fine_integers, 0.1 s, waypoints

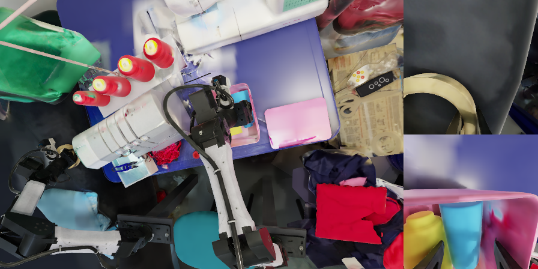R 450 -133 68, 27 -32 -91, 19 -91 37, 58. L 282 603 -81, 39 11 -92, 49 -87 10, 16. Camera 449 -199 839, -10 24 -97, -3 -97 -24
45031,-13331,6845,27440,3426,3309,5799,28241,60327,-8070,-29587,-8125,-6436,1602

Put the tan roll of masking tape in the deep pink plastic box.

45030,-13329,6845,27424,3532,3196,6010,28430,60313,-6570,-29578,-8064,-6457,0
